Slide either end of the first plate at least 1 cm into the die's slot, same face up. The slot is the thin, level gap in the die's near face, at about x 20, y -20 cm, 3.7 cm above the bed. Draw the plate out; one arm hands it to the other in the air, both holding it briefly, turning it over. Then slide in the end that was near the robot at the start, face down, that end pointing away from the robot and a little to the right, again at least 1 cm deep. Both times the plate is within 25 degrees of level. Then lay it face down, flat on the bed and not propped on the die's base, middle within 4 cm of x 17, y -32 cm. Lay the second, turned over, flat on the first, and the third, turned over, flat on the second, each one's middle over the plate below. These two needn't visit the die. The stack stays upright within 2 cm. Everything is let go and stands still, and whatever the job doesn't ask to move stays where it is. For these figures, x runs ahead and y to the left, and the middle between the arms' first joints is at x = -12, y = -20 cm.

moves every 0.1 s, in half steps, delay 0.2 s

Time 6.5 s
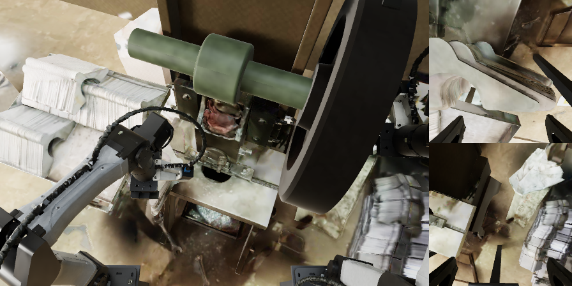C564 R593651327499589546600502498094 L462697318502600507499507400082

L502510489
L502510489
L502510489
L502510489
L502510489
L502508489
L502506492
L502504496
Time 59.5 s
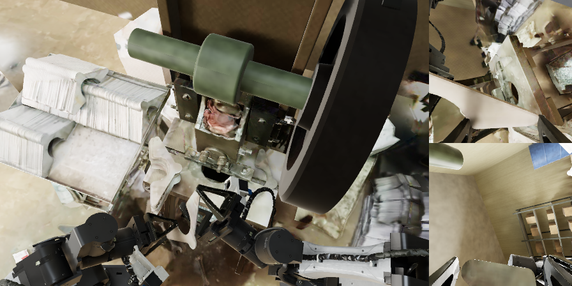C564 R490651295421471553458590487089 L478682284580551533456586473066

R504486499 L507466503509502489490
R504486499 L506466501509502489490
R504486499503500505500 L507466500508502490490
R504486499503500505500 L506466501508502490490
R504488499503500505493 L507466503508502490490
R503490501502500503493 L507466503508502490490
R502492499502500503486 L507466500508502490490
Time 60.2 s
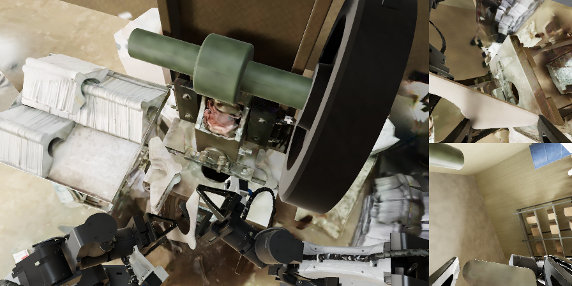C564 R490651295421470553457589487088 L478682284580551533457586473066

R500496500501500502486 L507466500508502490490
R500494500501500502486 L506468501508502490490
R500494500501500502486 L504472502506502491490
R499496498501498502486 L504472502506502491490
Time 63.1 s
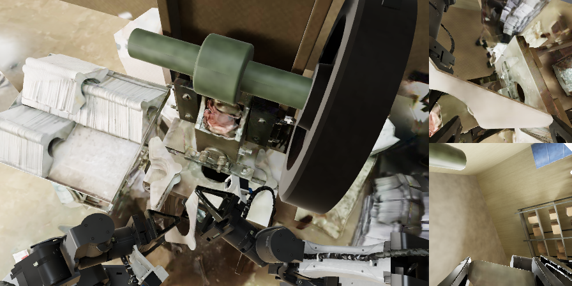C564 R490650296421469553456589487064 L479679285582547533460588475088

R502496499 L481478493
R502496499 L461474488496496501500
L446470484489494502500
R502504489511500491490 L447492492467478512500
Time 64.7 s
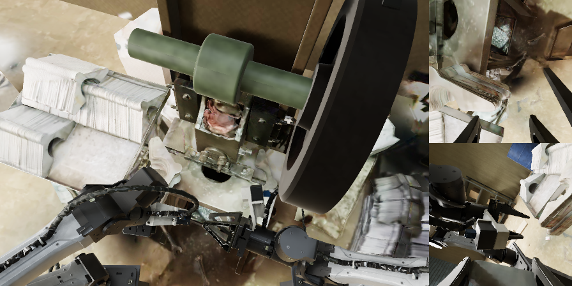C564 R499676289407504536523583550064 L466694299517595524492526404047

R566620533578474409490 L487500509497488507486
R571620523575458411490 L487498502498492504486
R574618510569446413490 L486498497496494505486
R571606498556434422490 L486498497497494507489
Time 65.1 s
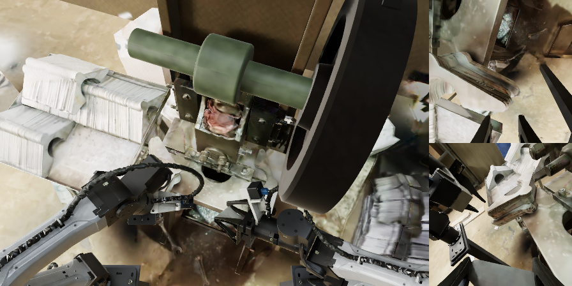C564 R509693298413530540550544575064 L465696303511597523500523403026

R567598491547426430490 L488498496496494505495
R555578499534430446490 L487500494496494505500
R543554510527434465490 L487500494496494505500
R529534526521448481490 L487500494497494507500
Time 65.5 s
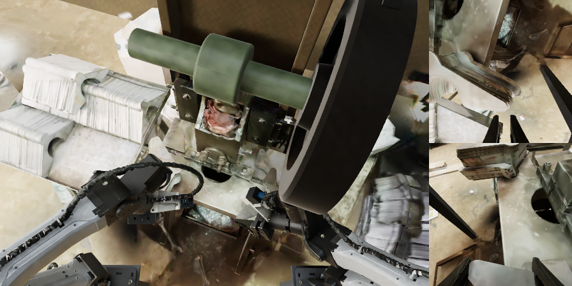C564 R522710302422555530541508591063 L465696304511597523501524403013

R518526538517460493490 L487500494497496507500
R508514533514470500490 L487500494497496507500
R502506525512478504490 L487500494496496505500
R494494513512482504490 L487500494496496505500
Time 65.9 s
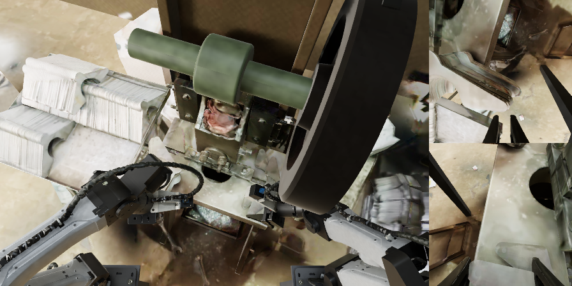C564 R529718308425564519525500597063 L465696304511597523501523403013

R492490506511486505490 L487500494496496505500
R491488504509488503490 L487500494497496507500
R492490503507492503490 L487500494497496507500
R494490502507492503490 L487500494497496507500
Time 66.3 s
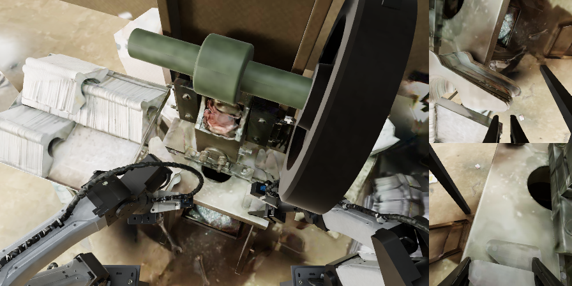C564 R529719310424563516519498598063 L465696304511597523501523403013

R494492502505494504490 L488500493496496505500
R494492502505494504490 L488500493496496505500
R494492502504494502490 L488500493496496505500
R494492502504494502490 L488500493496496505500
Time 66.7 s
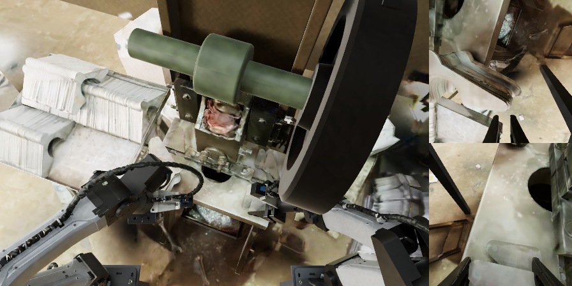C564 R529719311424563516519497598063 L465696304511597524502524403013

R494494502504494502490 L488500493496496505500
R496494501504494502490 L488500493496496505500
R496494501504494502490 L488500493496498505500
R494494502504494502490 L489502495
R496494501504494502490 L493502497
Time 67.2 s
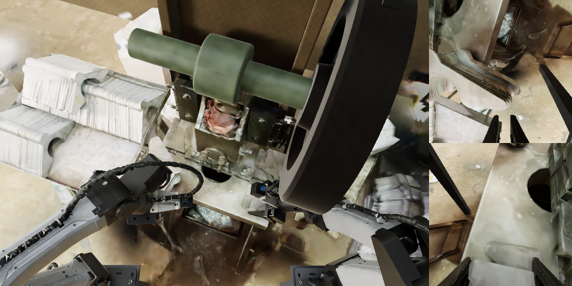C564 R529719311424563516519497598063 L464696303510597523502523403013

R496494501504494502490 L496502498
R494494502504494502490
R496494501504494502490
R496494501504494502490
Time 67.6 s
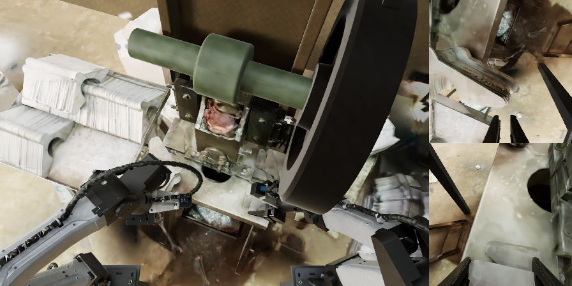C564 R529719311424563516519497598063 L463696303509597522503522403013

R487494509504494502490 L498516501493500507500
R479494519504494502490 L501532504487498513500
R471500529502494503490 L500542507482498517500
R466502535504496502490 L500544507482498517500
R472506523 L498528516488496511500
R481506515 L500514522494494506500
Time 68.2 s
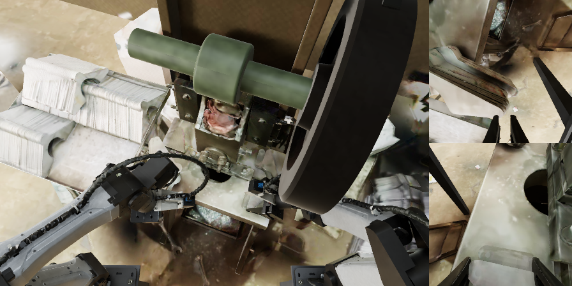C564 R527720313424563516518498598063 L463701304501599515502515401013

R491502511 L498510526498492504500
R494500509 L496510527498492504500
R494498506504498499519 L496508527497492502500
R496500505503498501519 L496506527498490501500
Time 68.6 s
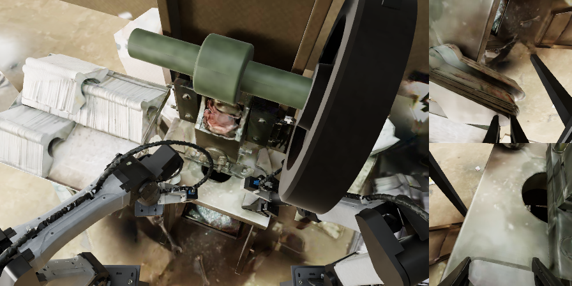C564 R525721315423562515518498598063 L464703307498599511505511401013

R495500503502498499513 L497488521502496496500
R497502499 L497470517506500491500
R503496493 L497468524493506493540
R507488488 L496468529479512495540
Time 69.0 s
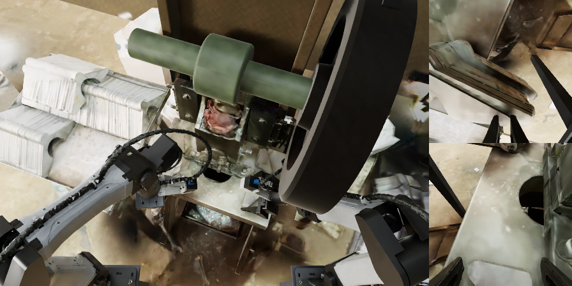C564 R524720316422561517518496598081 L463702311497599511510511401013

R506478462 L498488523479514495540
R502470438 L497512507485516496530
R499482423495498496500 L497518485489514498520
R499500423490500492500 L500512483492512498506
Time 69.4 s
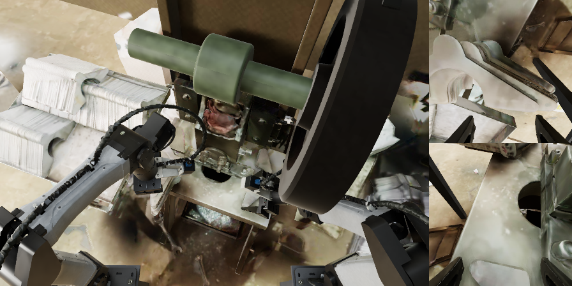C564 R524716315422559518518493598081 L462697319501600509511509401069

R504516449487502492500 L500512483492510498500
R510522472489504491500 L500512483492508498500
R512524485489504491500 L499512484492506498500
R511522488492504491500 L499512484492506498500
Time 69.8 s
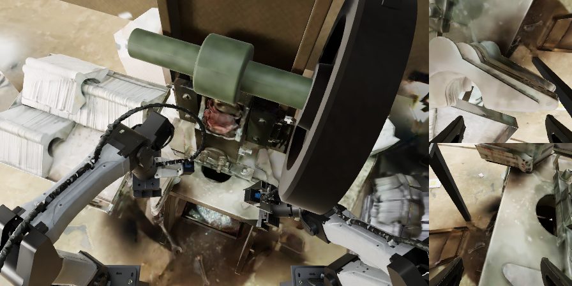C564 R522712306420558517515493599081 L462697319501600508508508401082

R510520486493502493500 L499512484493504500500
R510520486493500493500 L499512484493504500500
R509520484493500493500 L499512484493504500500
R507518486493500493500 L499512484493504500500
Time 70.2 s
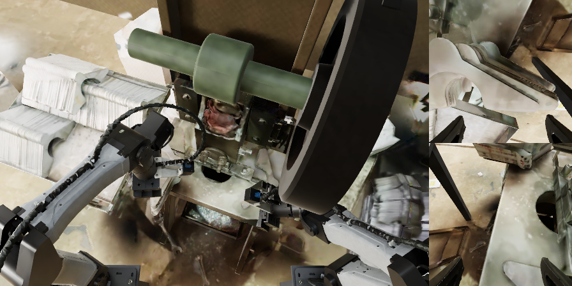C564 R523712306421559517517494598081 L462697319502600508507507401082

R508518487494500494500 L499512484493504500500
R508518487496500493500 L499512484493504500500
R508518487496500493500 L499512484494504499500
R508518487496500493500 L499508488494504499500
R508518487496500493500 L501502494
R508518487496500493500
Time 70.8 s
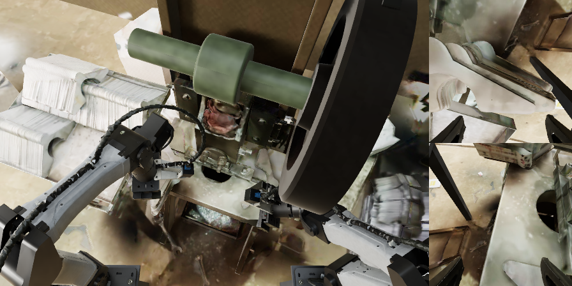C564 R523713306421559517517494598081 L462699318502600505506505400082

R507514488496500493500
R504510492
R502504496
hold
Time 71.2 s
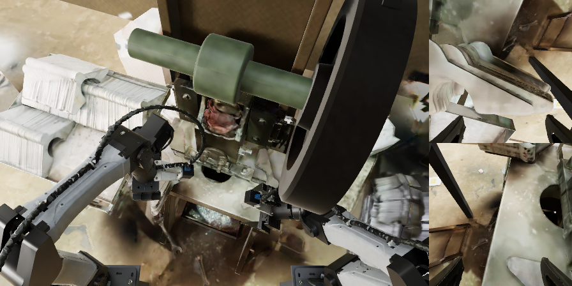C564 R524714305423561516517496598081 L462699317502600504506504400082

hold
hold
hold
hold
hold
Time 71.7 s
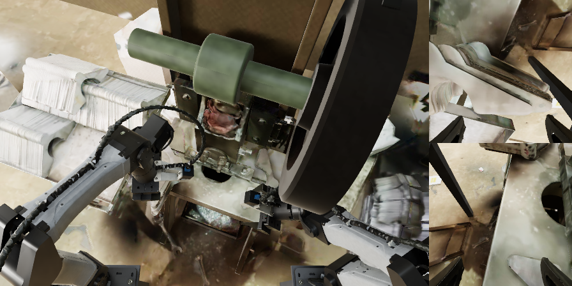C564 R524715304423562516517496598081 L462699317502600504505504400082

hold
L501490497504502499493
L501482490508502497493
L502478470517506493486
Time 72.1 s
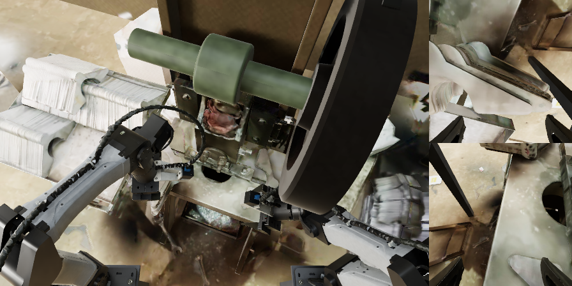C564 R524715304423562516517496598081 L462699317502600504505504400080

L501474448527510489486
L501478434534512489486
L504482437537512487486
L504498473527502494486
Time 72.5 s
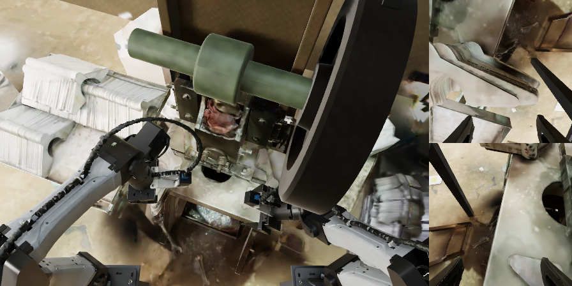C564 R524715304423562516517496598081 L462696311506599510501510401062

L502512503517494500486
L503534529501488512486
L502554535488486518486
L503556529486488519486
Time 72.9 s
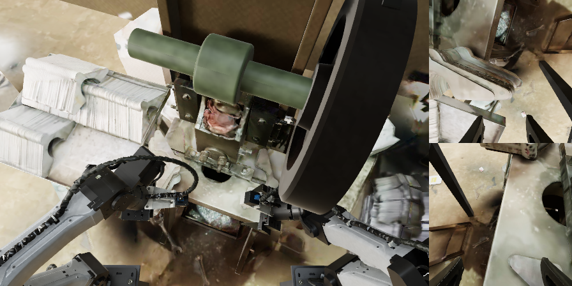C564 R524715304423562516517496598081 L462695305510598520496520402040

L505542528490490514486
L506518530499490506486
L502514532502490503491
L498514533502488503500
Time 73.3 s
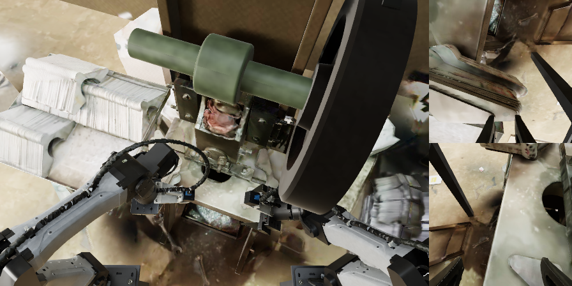C564 R524715304423562516517496598081 L462703308499600510498510400019

L497514536502488503500
L497510536504488502500
L496504534506488501500
L497488528508492497540
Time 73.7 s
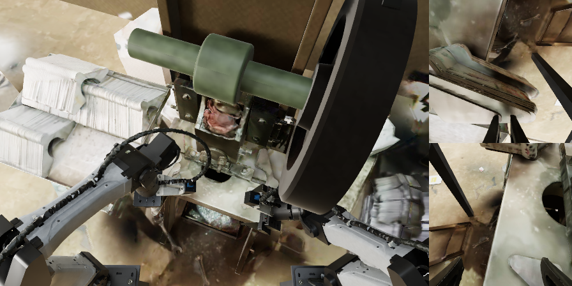C564 R524715304423562516517496598081 L463703312498600509501509400013

L496470527508494494540
L498466533497500495540
L496470537483506497530
L496492529483508500520
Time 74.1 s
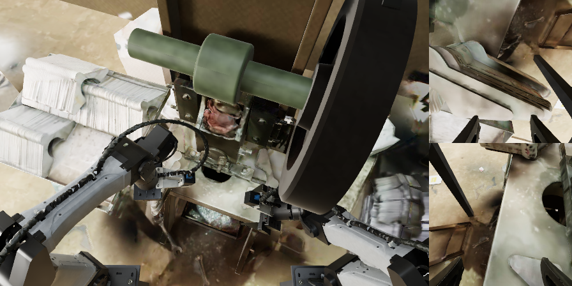C564 R524715304423562516517496598081 L462700316500599511506511401057

L494512513487508499506
L496514493494508499500
L500508493497506499500
L500506493
